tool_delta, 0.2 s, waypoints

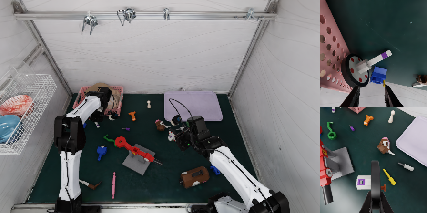R 84 712 417, -44 71 55, 77 -2 64, 12. L -388 820 609, -49 86 17, 3 21 -98, 36. Camera 900, 0 76 65, 100 0 0

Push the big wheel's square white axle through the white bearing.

R501501500500500500488 L490485487508526468501
